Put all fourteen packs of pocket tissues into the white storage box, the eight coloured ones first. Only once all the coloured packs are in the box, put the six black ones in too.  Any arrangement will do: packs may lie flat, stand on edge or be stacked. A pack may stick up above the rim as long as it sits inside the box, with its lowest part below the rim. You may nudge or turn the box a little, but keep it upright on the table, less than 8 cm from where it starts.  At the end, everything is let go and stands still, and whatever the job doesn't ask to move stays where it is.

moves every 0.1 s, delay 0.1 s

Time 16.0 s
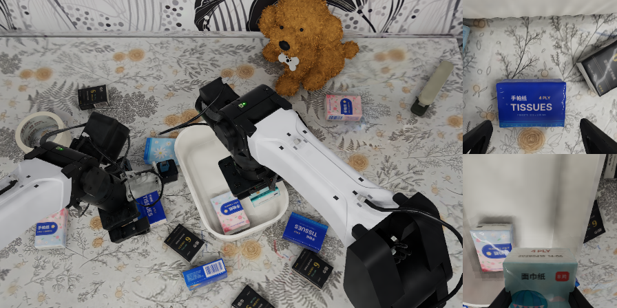C564 R512680325512599504591488540044 L455697318526596508538497408090

R503496498 L507494505503502496500
R502495499 L506494505503501497500
R502495499 L505494504502501498500
R501495499 L503495503
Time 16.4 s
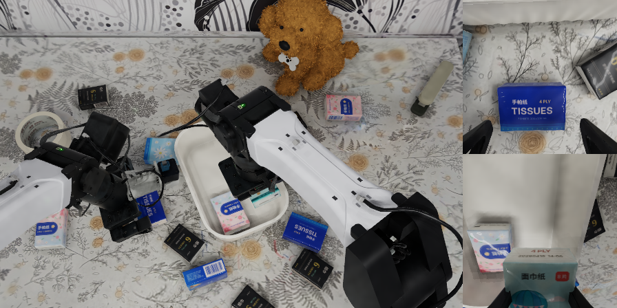C564 R512680325513599504591487540044 L457696319528596509537498407090

R501495499 L502495502
R501495499 L502496502
R501495499 L502496502
R501495499 L501496503
R500495499 L501496503
R500496499 L501496503
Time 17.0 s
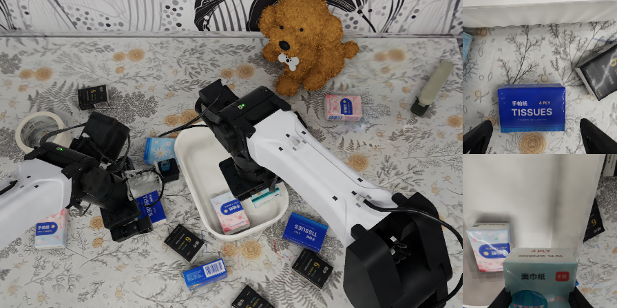C564 R513680324513599504591486540044 L457696319528595509537498407090

R500497500 L501497502
L500498501
hold
hold
